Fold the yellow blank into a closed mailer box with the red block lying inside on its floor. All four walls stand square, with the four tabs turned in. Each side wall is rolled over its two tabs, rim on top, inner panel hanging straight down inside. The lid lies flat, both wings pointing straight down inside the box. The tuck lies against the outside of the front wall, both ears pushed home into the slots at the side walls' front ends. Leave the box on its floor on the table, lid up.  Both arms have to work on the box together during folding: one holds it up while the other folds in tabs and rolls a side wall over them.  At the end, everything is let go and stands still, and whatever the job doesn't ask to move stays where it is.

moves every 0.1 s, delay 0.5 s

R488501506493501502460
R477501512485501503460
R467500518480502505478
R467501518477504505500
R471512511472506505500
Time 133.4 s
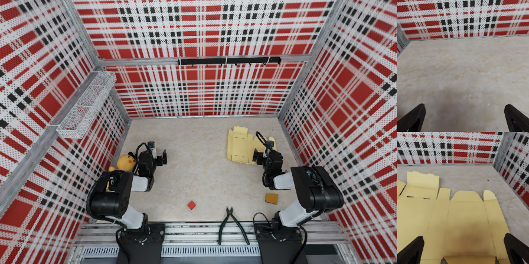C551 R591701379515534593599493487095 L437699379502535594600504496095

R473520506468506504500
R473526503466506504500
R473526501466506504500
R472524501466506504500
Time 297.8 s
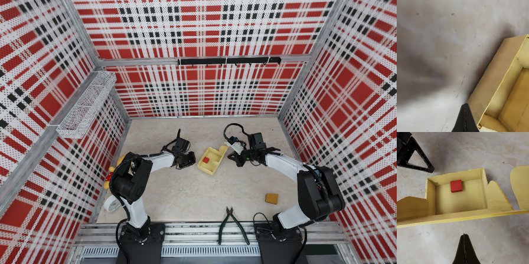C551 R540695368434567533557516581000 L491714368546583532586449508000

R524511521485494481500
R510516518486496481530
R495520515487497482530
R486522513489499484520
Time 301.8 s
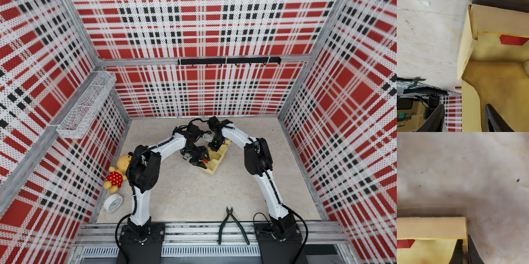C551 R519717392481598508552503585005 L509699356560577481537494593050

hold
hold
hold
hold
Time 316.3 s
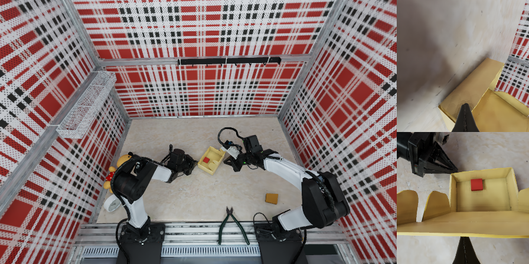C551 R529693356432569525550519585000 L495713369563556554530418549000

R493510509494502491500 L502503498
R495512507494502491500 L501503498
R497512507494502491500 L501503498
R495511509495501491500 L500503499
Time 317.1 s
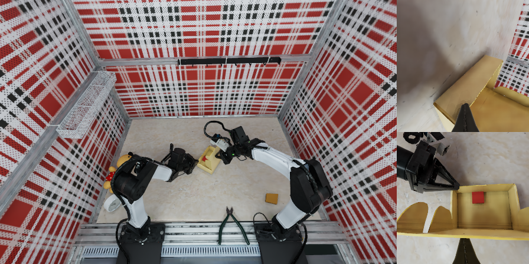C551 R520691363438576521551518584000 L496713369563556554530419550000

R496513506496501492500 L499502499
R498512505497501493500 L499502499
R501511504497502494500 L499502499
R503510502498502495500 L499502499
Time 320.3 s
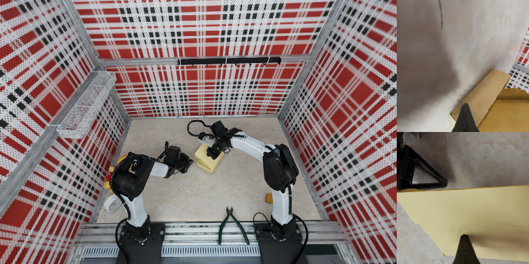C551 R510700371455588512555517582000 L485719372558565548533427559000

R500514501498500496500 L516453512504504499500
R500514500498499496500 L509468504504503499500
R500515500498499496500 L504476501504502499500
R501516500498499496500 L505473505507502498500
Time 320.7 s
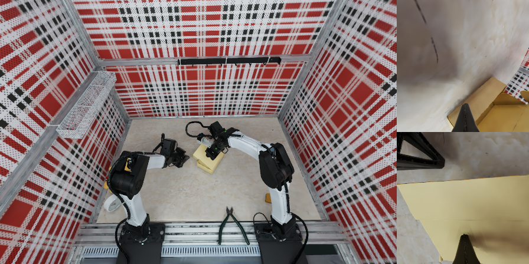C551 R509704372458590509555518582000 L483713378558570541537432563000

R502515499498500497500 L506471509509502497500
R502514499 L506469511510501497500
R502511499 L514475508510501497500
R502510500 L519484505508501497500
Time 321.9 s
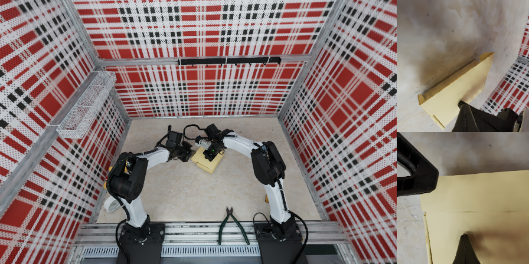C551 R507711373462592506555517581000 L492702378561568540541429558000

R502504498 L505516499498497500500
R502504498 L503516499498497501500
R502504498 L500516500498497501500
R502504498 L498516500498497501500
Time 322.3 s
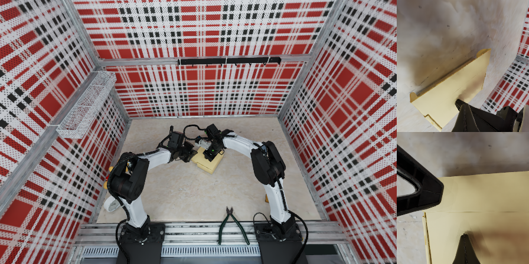C551 R508712373462592506555517581000 L495703377562567541541428557000

R502504498 L497516500497497501500
R502503498 L497516500497497501500
R502503498 L497515500497498501500
R502503498 L498513499498498501500
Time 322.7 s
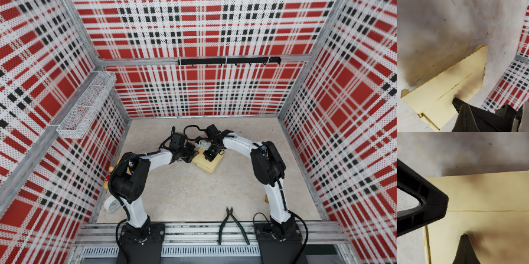C551 R508712373462592506555517581000 L497703377562567541540428556000

R502503498 L499508500
R502503498 L499502501
R502503498
R502503498
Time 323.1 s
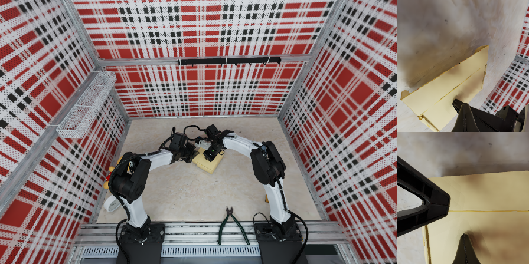C551 R508712373462592506555517581000 L497705377561568541540429558000

R502504498
R502503498
R502503498
R502504498 L501506499
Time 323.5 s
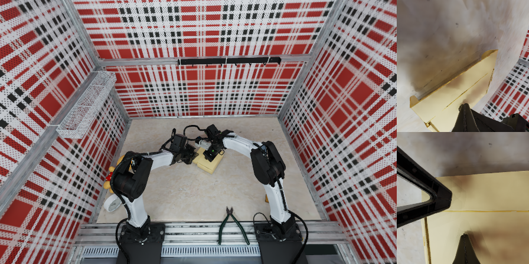C551 R508712373462592506555517581000 L496707377560568542539429559000

R502504498 L501511499
R502503498 L501514498
R502503498 L501513498
R502503498 L502507500
R502503498 L503504501
R502503498 L503505501
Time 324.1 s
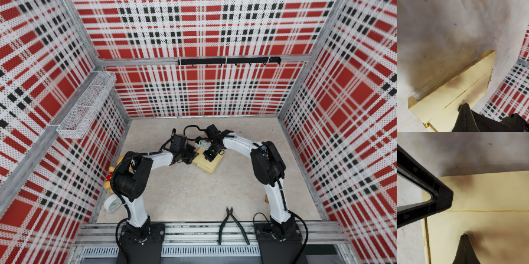C551 R508712373462592506555517581000 L496708377560568542539429559000

R502503498 L503508499
R502503498 L502509499
R502503498 L502506499
R502504498 L501504499
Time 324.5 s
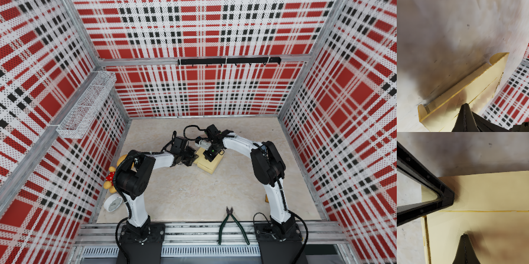C551 R508712373462592506555517581000 L496711377560569541540430559000

R502503498 L501504498
R502503498 L501504498
R502504498 L500504498
R502503498 L500504498
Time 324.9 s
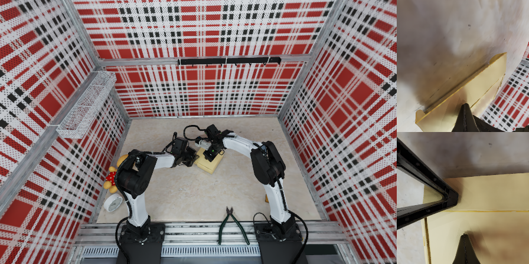C551 R508712373462592506555517581000 L497713377560568542539429558000

R502503498 L500504497
R502503498 L500504497
R502503498 L500504497
R502503498 L500504497
R502504498 L500503497
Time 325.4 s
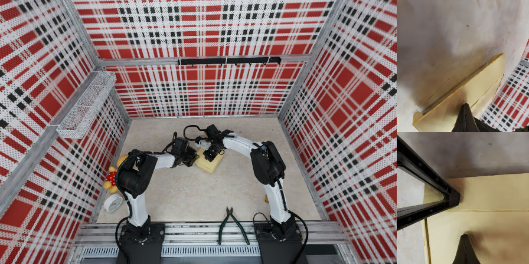C551 R508712373462592506555517581000 L497713377560567543539428558000

R502503498 L500503497
R502503498 L499502498
R502503498 L499502498
R502503498 L499502498
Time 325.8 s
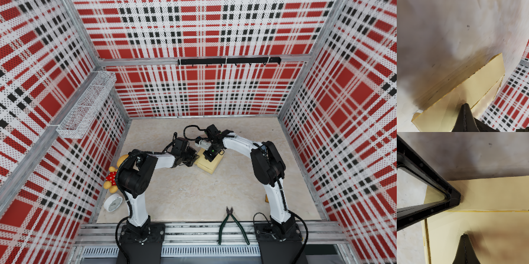C551 R508712373462592507555517581000 L497713377560567543539428558000

R502503498 L499502498
R502503498 L499502498
R502503498 L499502499
R502503498
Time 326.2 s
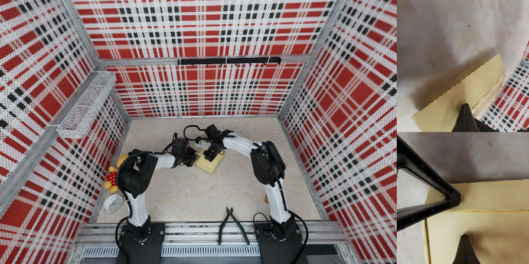C551 R508712373462592507555517581000 L497713377560568543539429558000

R502503498
R502503498
R502503498 L501498500
R502503498 L501497501
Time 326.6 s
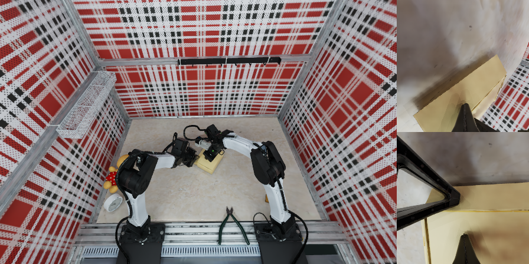C551 R508712373462592507555517581000 L497714377560568543539429558000

R502503498 L501496502
R502503498 L501496502
R502503498 L505501500
R502503498 L507505498
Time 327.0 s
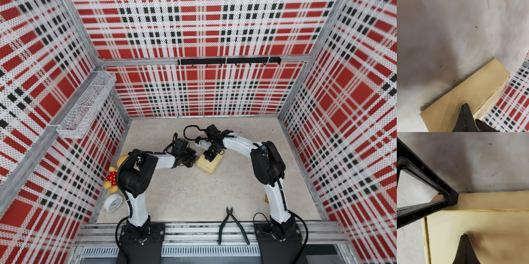C551 R508712373462592507555517581000 L496715376559569542540430560000

R502503498 L508506497
R502504498 L509506497
R502503498 L511506495
R502503498 L513506494
R502503498 L513505493
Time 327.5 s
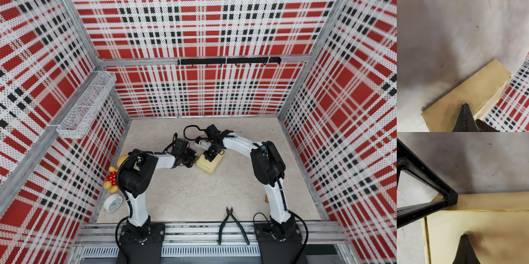C551 R508712373462592507555517581000 L497715376559569541540430559000

R502503498 L515505490499503498500
R502503498 L517505488498504498500
R502503498 L518505487498504498500
R502503498 L518505487498504497500
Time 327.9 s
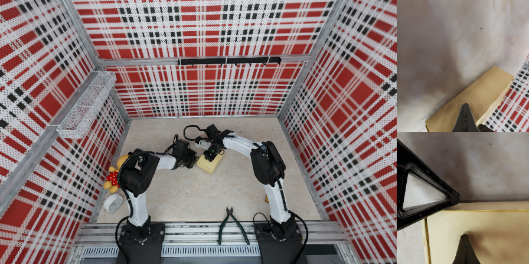C551 R508712373462592507555517581000 L497717377557569545539429559000

R502503498 L517505487498505497500
R502503498 L517504487498505497500
R502503498 L517504487497506497500
R502503498 L517504487497506497500
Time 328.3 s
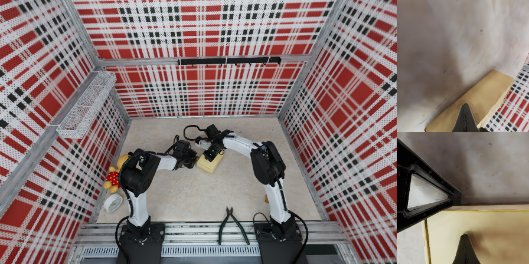C551 R508712373462592507555517581000 L497717377556569546539429559000

R502503498 L517504487497506497500
R502503498 L517504486497506497500
R502503498 L517504487497506497500
R502503498 L509503491497506497500
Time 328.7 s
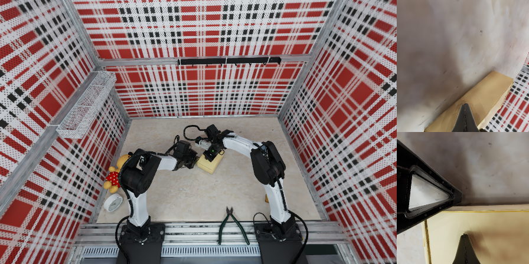C551 R508712373462592507555517581000 L497717377555569547538429559000

R502503498 L501502495497506497500
R502503498 L494501498497506497500
R502503498 L487500502497506497500
R502503498 L481489495493504502500
R502503498 L477478488489503507500
R502503498 L481471488490502507500
R502493498 L483455483489502509540
R502483498 L482452475486501511540
R502474498 L482454465481501514540
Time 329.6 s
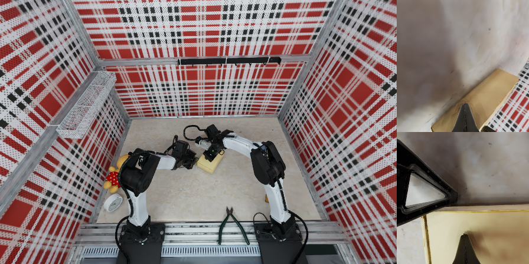C551 R508712373462592507555517581000 L494719375558571540540432562000

R501464499 L482456458479500516521
R507463513501499500540 L485471465484500513513
R516466526502499501540 L488484474489500509500
R522472532502499500540 L488492485494498506500
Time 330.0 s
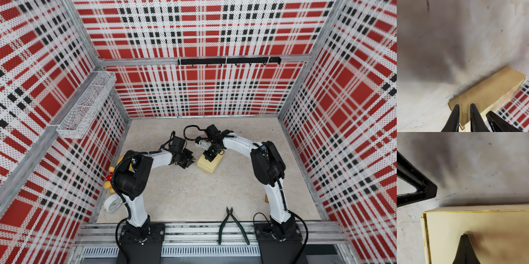C551 R508712373462592506555517581000 L490711370552580528546446570039

R530482535501500499521 L491490496499498503500
R530486532500499499513 L495488502502498501500
R525485528 L497487505504498500500
R516484519500496500500 L498487507504499500500
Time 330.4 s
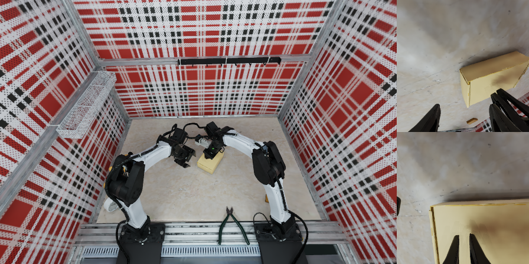C551 R508704375463593506555517582039 L488702360544589512553464577060

R514484515500496501500 L499488507504499499500
R512485511500497501500 L500493505
R511486511500497501500 L499498501
R511486511
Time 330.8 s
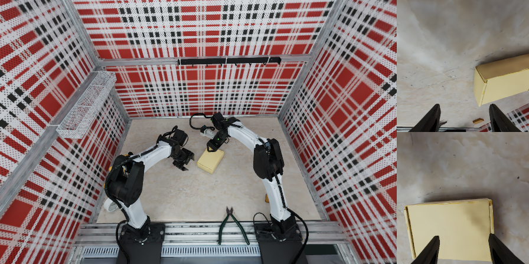C551 R518702387465593508558515580059 L486703358541591508554469578060

R510486510
R508487507
R507488506
R506488505
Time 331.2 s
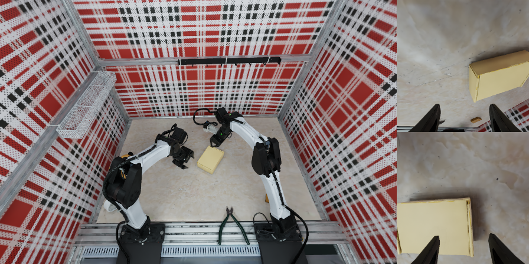C551 R522700393466594508557514581059 L486700359541590512553466577060

R506488506
R506488505
R504488503500499503500
R503489500
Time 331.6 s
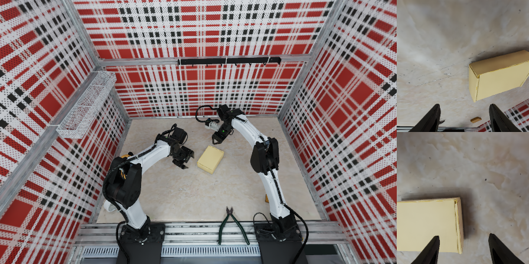C551 R524699397467594508556513582059 L486700359541590512553466577060

R501489499500499503500
R500489500501499503500
R500489501501499503500
R500489501501499503500
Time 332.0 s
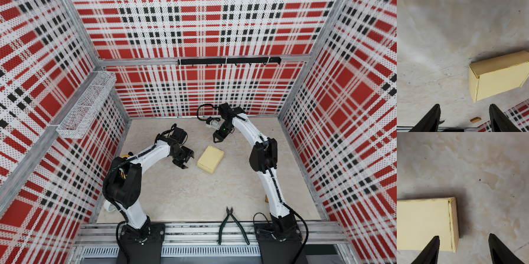C551 R526699399467594508556513582059 L486700359541590512553466578060

R500491501
R500495500
R500498499
R499498499
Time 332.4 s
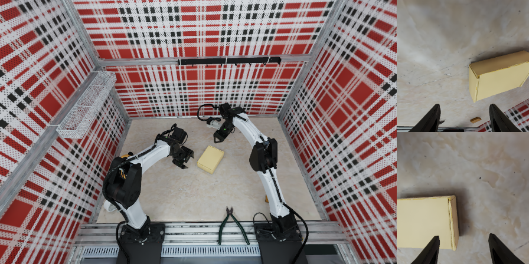C551 R526699398467594507556514582059 L486700359541590512553466578060

hold
hold
R500498500
hold
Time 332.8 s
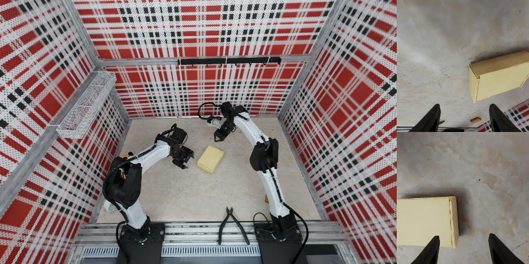C551 R526697398465593507555514582059 L486700359541590512553466578060

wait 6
R500498500
R500497500
R500497500
R500497501
R499497501
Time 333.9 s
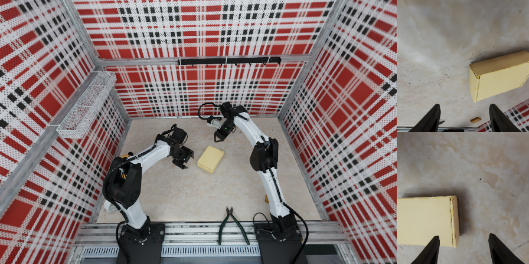C551 R526697398465593507555515582059 L486700359541590512553466578060

R500497501
R500497501
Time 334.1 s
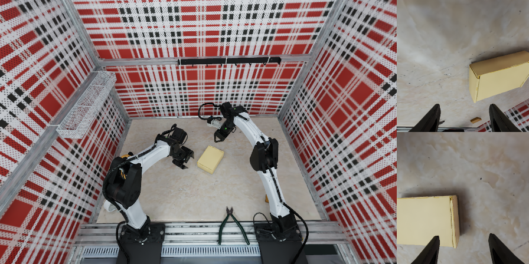C551 R526697398465593507555515582059 L486700359541590512553466578060

done
